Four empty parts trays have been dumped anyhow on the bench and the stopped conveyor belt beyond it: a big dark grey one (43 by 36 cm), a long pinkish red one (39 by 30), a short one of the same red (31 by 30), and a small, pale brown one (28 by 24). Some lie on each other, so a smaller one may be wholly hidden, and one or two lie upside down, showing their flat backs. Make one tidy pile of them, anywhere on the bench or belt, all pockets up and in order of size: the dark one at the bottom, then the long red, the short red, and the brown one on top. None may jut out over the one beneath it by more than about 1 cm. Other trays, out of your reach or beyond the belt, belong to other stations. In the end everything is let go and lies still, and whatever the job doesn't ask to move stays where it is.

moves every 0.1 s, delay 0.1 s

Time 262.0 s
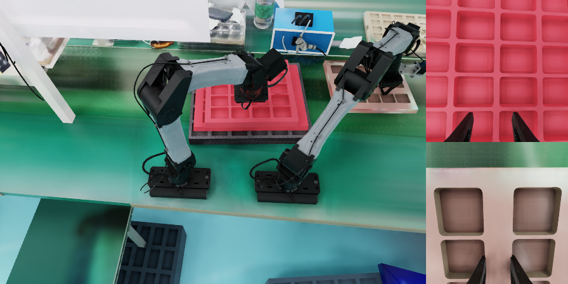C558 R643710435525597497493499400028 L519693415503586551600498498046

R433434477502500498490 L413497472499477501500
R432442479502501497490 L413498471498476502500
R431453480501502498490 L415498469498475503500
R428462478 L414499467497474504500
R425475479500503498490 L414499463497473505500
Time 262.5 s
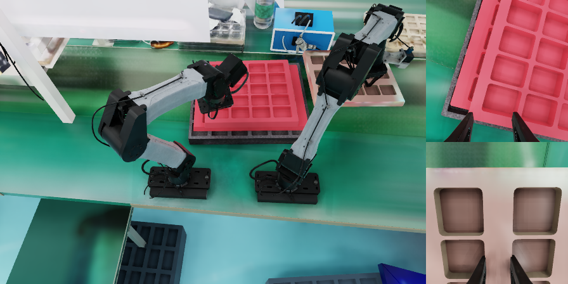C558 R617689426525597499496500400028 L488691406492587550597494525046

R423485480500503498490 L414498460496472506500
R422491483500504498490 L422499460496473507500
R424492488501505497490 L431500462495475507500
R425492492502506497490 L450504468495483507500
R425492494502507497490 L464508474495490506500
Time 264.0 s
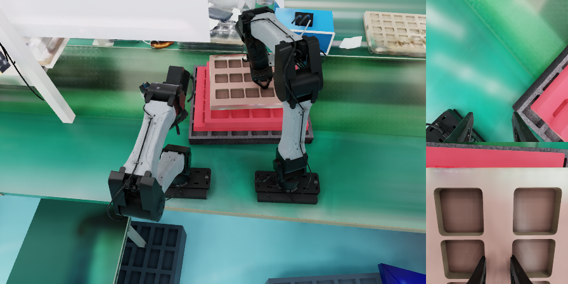C558 R535693429526597498498499400028 L452691389467586538576500565046

R499501499501503499490
R499500497
R500500496
R500500496
R500500496
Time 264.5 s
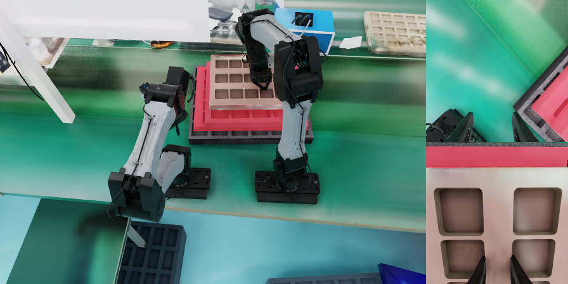C558 R535694430526597499495500400028 L451691389467586538576500565046

R500499496
R501499497
R502499497
R502499498
R502499498
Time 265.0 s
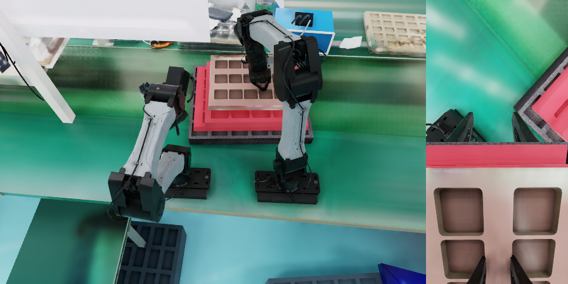C558 R535694429526597498494500400028 L451691389466586538576501565046

R502498499
R501498499
hold
hold
hold
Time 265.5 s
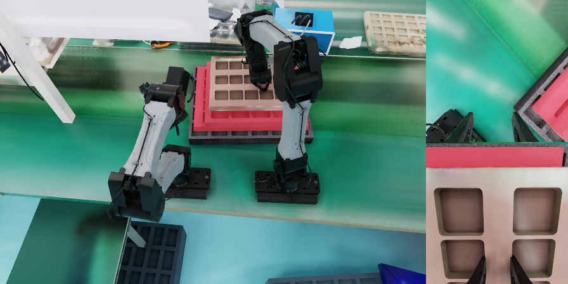C558 R535694428527596497494499400028 L451691389466586538576501565046

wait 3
R499507501502499501490
R498515502
R498518502
R498515506503499501490
R497510508504499501490
R498508507504499501490
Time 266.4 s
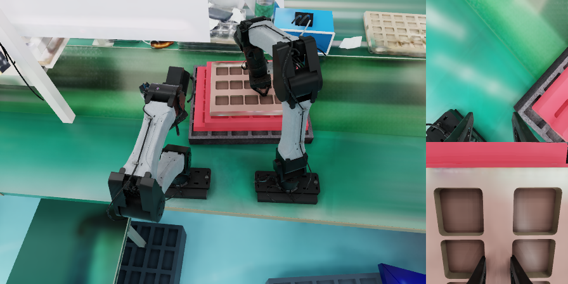C558 R535699427528596496495498400028 L451691389466586538576501565046

R498506506503499501490
R498504505503499501490
R498502505503499501490
R499502504
R499501504
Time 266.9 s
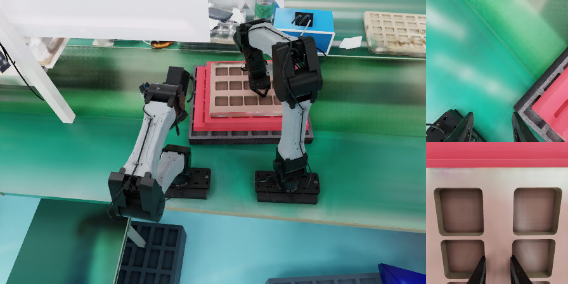C558 R535700428527596498495499400028 L451691389467586538576501565046

R499500504
R499500503
R500500502
hold
R500498501
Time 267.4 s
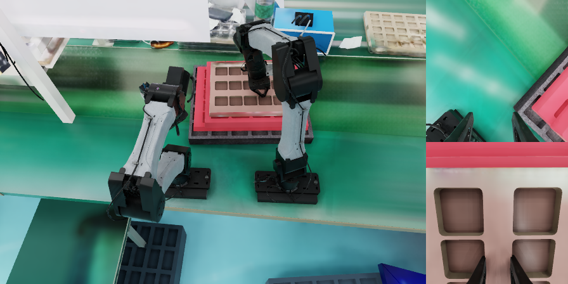C558 R535701429527596499495500400028 L451691389467586538576500565046

hold
hold
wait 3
R500499500500500500536
R500499500500500500536
R500498500499500500524
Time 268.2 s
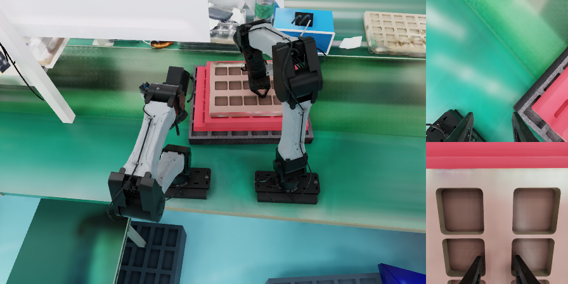C558 R535701429527596500496501400050 L451691389467586538576500565046

R500498500
R499493500
R499488500
R498482499
R497478497
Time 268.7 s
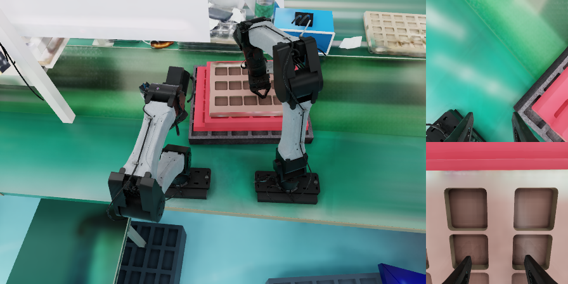C558 R534698430526596501496502400062 L451691389467586538576500565046

R497475495
R497473494
R516477489497502500500
R536482484497504501500
R562492478498508502500
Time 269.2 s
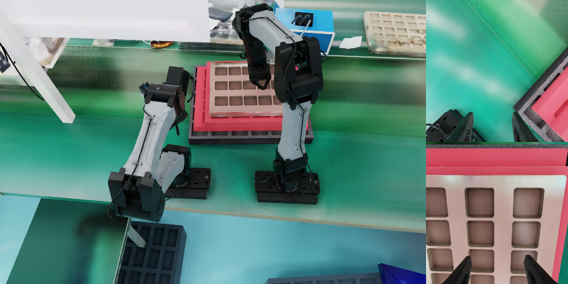C558 R535688430526597503496504400062 L451691389467586538576500565046

R579501475499511503500
R584508476500511503500
R581510484502510503500
R570507491502507504500
R561503495503506504500
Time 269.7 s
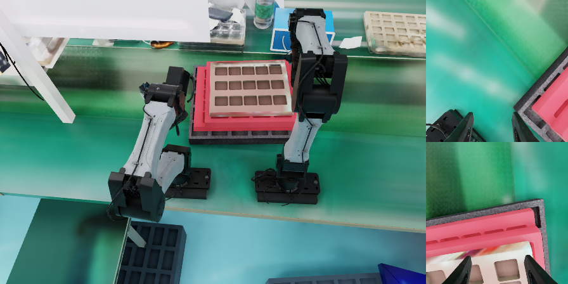C558 R569686419525597498474504403062 L451691389467586538576500565046

R543503498502502505500
R532503500501501505500
R516503506502499505500
R506505509501498504500
R500506509501498504500
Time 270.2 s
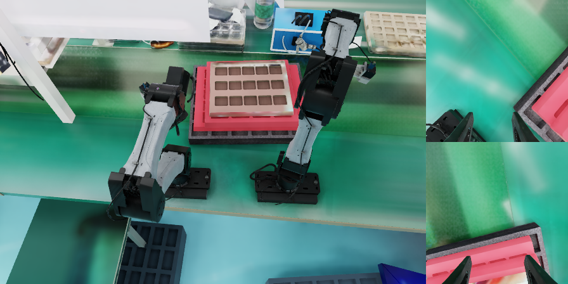C558 R586686415523597497468505406062 L451691389467586538576500565046

R499506509501499504500
R499506509501499503500
R500506508501500503500
R500505507
R500502505
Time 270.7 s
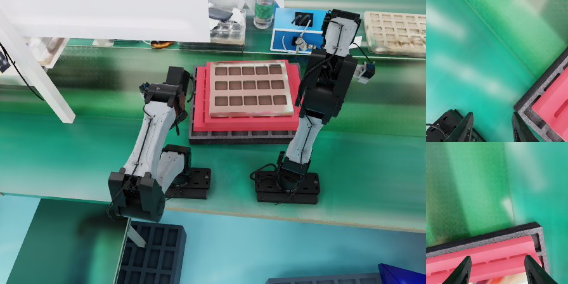C558 R586687416521598497469504405062 L451691389467586538576500565046

R501500503
hold
hold
hold
hold
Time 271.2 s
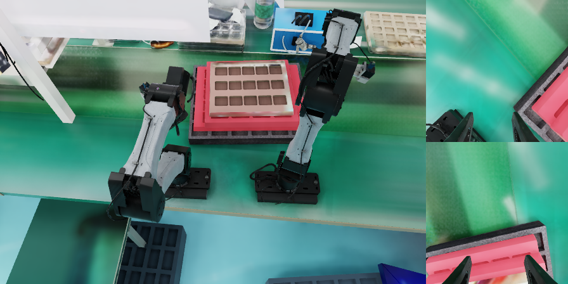C558 R586687417520598498469505405062 L451691389467586538576500565046

hold
hold
hold
hold
hold
